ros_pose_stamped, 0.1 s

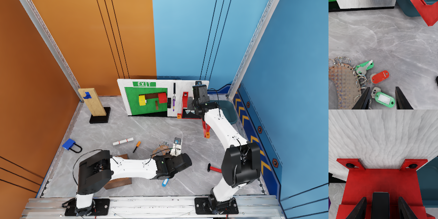R 471 -236 237, 77 -3 -64, -4 -100 -1, 46. L 229 -141 91, 70 -33 -64, -32 -94 13, 37. Camera -123 -69 888, 64 0 -77, -1 -100 -1
right_pose: {position: {x: 0.4714, y: -0.2361, z: 0.2370}, orientation: {x: 0.904, y: -0.021, z: 0.426, w: 0.005}}
right_gripper: {position: 0.0462}
left_pose: {position: {x: 0.2287, y: -0.1412, z: 0.0910}, orientation: {x: 0.897, y: -0.123, z: 0.405, w: 0.127}}
left_gripper: {position: 0.0371}

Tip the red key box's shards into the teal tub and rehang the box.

right_pose: {position: {x: 0.4701, y: -0.2360, z: 0.2367}, orientation: {x: 0.905, y: -0.021, z: 0.426, w: 0.005}}
right_gripper: {position: 0.0455}
left_pose: {position: {x: 0.2241, y: -0.0882, z: 0.0890}, orientation: {x: 0.946, y: -0.057, z: 0.308, w: 0.084}}
left_gripper: {position: 0.0362}
